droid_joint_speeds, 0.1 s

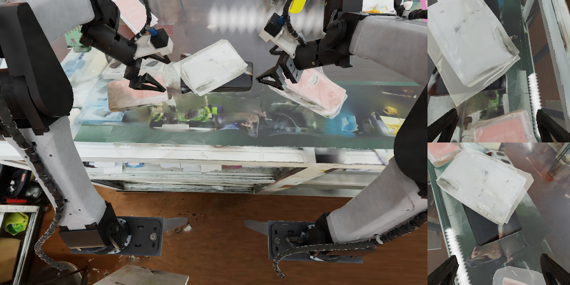R joints -1 111 75 -32 -41 -59, 426 -126 91, 29 65 -70, 91 -41 0, 93. L joints 5 131 101 -71 43 100, 409 151 67, -7 -69 -72, -100 4 6, 92. Camera 55 1 565, 31 2 -95, 3 -100 -1

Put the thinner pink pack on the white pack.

[-0.25, -0.14, -0.13, -0.01, 0.09, -0.09, 0.00, 0.20, -0.28, -0.46, 0.27, -0.19, -0.18, 0.00]
